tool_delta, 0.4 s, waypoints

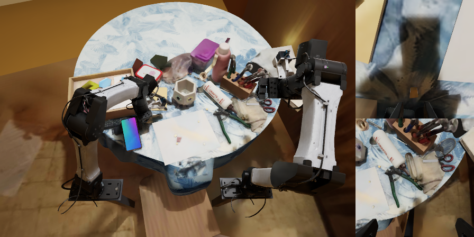R 334 556 405, -3 90 44, 100 2 2, 95. L -154 831 449, -2 100 -3, 42 -2 -91, 25. Camera 857, 1 88 48, 100 -1 0

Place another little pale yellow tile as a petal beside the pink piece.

R500500500 L503501504501501497501
